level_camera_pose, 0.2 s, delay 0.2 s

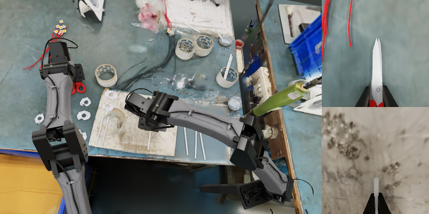R 53 735 231, -1 99 15, 99 3 -11, 5. L -283 741 440, -15 86 48, 95 0 30, 20. Camera 755, 11 92 39, 99 -12 0
R513684308499599515599503489005 L429685360485586548595500530020

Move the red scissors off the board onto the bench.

R515664308489597522599514490020 L430675361485582554596499529036
